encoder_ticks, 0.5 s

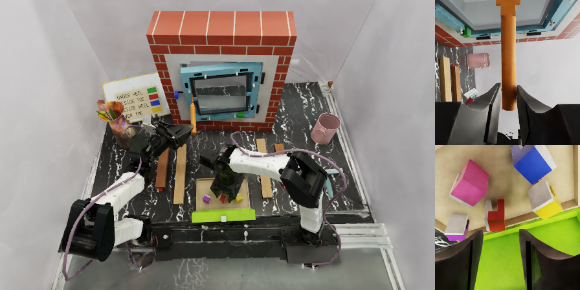R joints 59 108 78 -61 -1 82, 142 0 58, -2 -2 -100, -39 -92 3, 46. L joints -12 68 28 42 26 -87, 326 123 256, 78 -63 1, -5 -4 100, 18. Camera -179 -1 964, 52 3 -85, -1 -100 -4
2714,3280,2934,1353,2042,2983,46,1907,2825,2362,2520,2348,1060,18

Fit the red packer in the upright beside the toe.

2712,3291,2908,1415,2040,2980,47,1930,2835,2361,2546,2387,1055,0
